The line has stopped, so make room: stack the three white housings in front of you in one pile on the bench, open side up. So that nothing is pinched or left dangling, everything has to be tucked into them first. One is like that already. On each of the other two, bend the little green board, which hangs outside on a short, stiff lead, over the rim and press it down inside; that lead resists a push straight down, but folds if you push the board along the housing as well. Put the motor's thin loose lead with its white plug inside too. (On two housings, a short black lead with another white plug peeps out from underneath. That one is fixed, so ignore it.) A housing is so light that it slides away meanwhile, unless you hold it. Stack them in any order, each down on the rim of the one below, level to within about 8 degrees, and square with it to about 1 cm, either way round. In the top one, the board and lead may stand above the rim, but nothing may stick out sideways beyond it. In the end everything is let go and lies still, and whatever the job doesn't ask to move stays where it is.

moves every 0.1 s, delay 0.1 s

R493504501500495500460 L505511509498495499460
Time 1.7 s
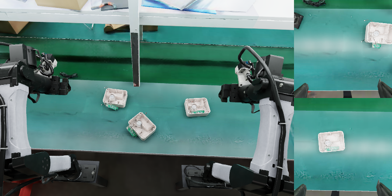C560 R585647340500588547600501497092 L410649346502590544600498500092

R486508502500489499460 L510521518495490498460
R480511503500485499461 L514529525493486497460
R477508503502482499479 L514532527492483497471
R476507502502481500491 L513531526493481497482
R475505501503480500500 L513529526493480497500
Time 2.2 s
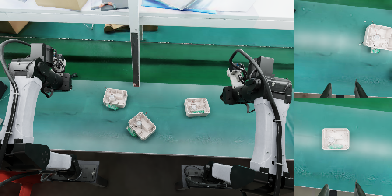C560 R579654341494590543599501511032 L416660355500593536599495511025

R474505501504480500500 L513529526493480497500
R473504501504479500500 L514529527494480497500
R473504501504480500500 L514527529495480497500
R474505502504480500500 L515525530496481497500
R474506501503480500500 L515522532497481497500
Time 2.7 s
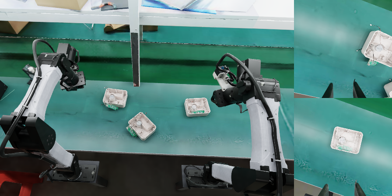C560 R571658341485590541594500534032 L422675364497598521594496533024

R474506501503480500500 L516520533497481497500
R474506501503479500500 L516520534497481498500
R474507502503479500500 L516522533497481498500
R474508502502480501500 L517523531496481498500
R474510503501480501500 L517523531496481497500
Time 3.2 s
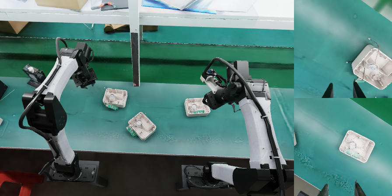C560 R563662341478590538585499552032 L428687374496599513586497551024

R474511503501480501500 L518523531496482497500
R474511503501480501500 L518524530496482497500
R474511502501480501500 L520525530495482496500
R474511502501479501500 L521526530495482496500
R474511502501479501500 L522527530495482495500
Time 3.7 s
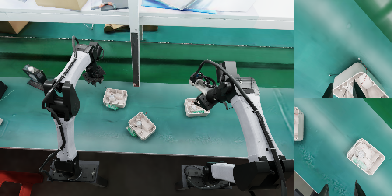C560 R555667342471590532571499570032 L433699386495600503573502568024

R471513502501477501500 L517517520497487496500
R467515502501474501500 L513507511500492497500
R465517502500472501500 L509497505502496498500
R464517502501472501500 L508493505503498498500
R464516503501472501500 L507494504502499498500
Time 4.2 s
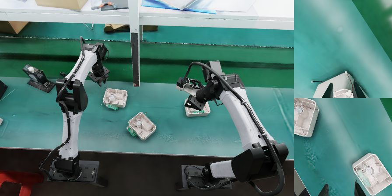C560 R544675343464591519546500589032 L437706391497600497564505577024

R464515503502471501500 L507494504502499498500
R464514504502471502500 L505496502
R463511506503471503500 L504500500
R463507508504471503500 L501501499
R462505509505471504500 L500502500
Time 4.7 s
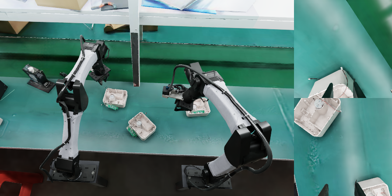C560 R533684343462593502513503599032 L438704392498600499563501578024

R462506508505471504500 L500503500
R462507506504471504500 L499503500
R462508506503471503500
R463509505502471503500
R463510505502472504500
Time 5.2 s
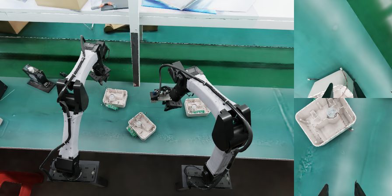C560 R521691345464593489479503598032 L438705392498600499563502578024

R463510505502472504500
R465508505502473504500
R468506504502476504500
R473505504503479504500
R480501503503485504500
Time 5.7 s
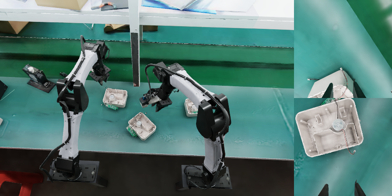C560 R512697346469593479453505588032 L438705392498600499563502578024

R483500502502487504500
R484499502501489503500
R483501503501489503500
R483502502501490503500
R484501501501491503500
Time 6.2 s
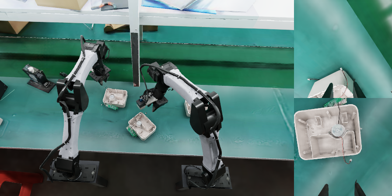C560 R507700347472592475440504580032 L438705392498600499563502578024

R485500501501491503500
R485500501501491503500
R487500501501493503500
R490499501501495502500
R492497501501496502500
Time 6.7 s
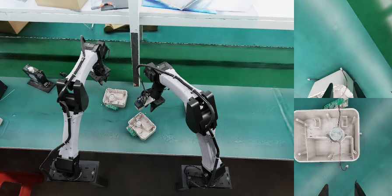C560 R505701347473592473435504576032 L438705392498600499563502578024

R492496501501497502500
R492497501501497502500
R492498500501498502500
R494499500
R496499500
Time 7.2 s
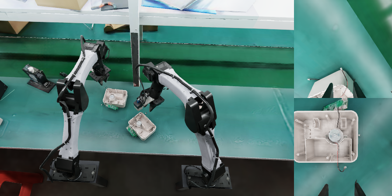C560 R504700347473592473434503575032 L438705392498600499563502578024

R497499501
hold
hold
hold
R499514499 L502512498500501500500
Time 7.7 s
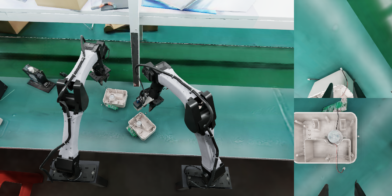C560 R503700347472592473433502574032 L438705392498600499563502578024

R499528498 L503524496
R501536493 L502530492499502500500
R504535489496500497500 L502520492
R503528490497500498500 L503505496503502500500
R504524491497501498500 L503496499504502499500
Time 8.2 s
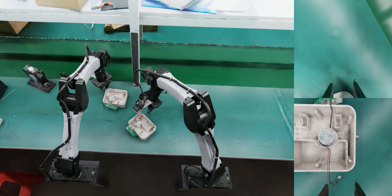C560 R501709348471592475433499574032 L438719390498600494563506578024

R504517491497501498500 L504489501504502499500
R504511492497501498500 L504487501504502499500
R504508493497501498500 L504486501504502499500
R504508494497501498500 L504486501504502500500
R505508494497501498500 L504486501504502500500
R505507494497501498500 L504486501504502499500
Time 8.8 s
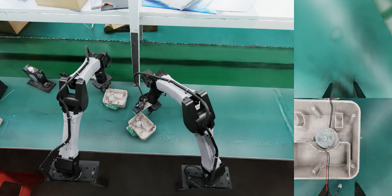C560 R501712347471592474432499574032 L438720390498600494563506577024

R504506495498501498500 L503487501504502499500
R502503497 L501492500
R501502499499501499468 L500498499500501500476
R501500500500501499468 L500502499499500500476
R501500500500501500489 L500503499499500500493
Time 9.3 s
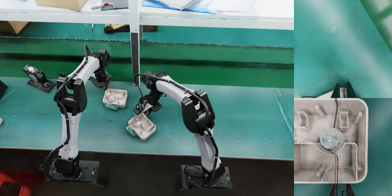C560 R502714346472592472433502574004 L439716390499600499564502576003

L500503499
L500503499
L500503499
L500503499
L500503499
L500503499
L500503499
R500493501 L502494499
R500488501 L503485499
